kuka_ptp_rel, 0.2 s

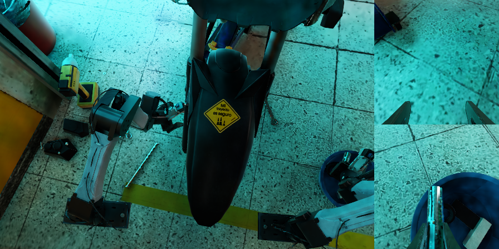R joints -55 129 26 49 -17 -21, 229 -553 158, 57 -30 -77, -48 -88 -2, 21. L joints -17 157 69 31 35 40, 404 87 81, 27 -68 -68, -93 -38 2, 70. Camera 57 -8 1165, 28 5 -96, 7 -100 -3

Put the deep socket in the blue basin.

R: PTP_REL {A1 -2.12, A2 1.79, A3 2.48, A4 -0.34, A5 2.62, A6 3.10}
R: GRIP(0.0)
L: GRIP(69.9)
